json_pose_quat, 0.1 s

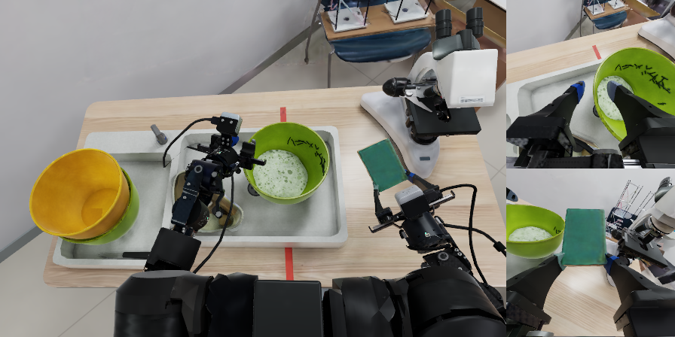R 279 -210 204, 94 28 -21, 34 -89 30, 55. L 403 105 166, 74 -32 -60, -34 -94 8, 38. Camera -4 10 864, 43 9 -90, 2 -100 -9
{"right": {"position": [0.279, -0.210, 0.204], "rotation": [0.006, 0.742, 0.231, 0.629], "gripper": 0.055}, "left": {"position": [0.403, 0.105, 0.166], "rotation": [0.112, 0.883, -0.137, 0.434], "gripper": 0.038}}

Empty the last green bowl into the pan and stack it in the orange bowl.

{"right": {"position": [0.279, -0.210, 0.205], "rotation": [0.006, 0.742, 0.232, 0.629], "gripper": 0.013}, "left": {"position": [0.400, 0.103, 0.150], "rotation": [0.114, 0.887, -0.138, 0.426], "gripper": 0.039}}
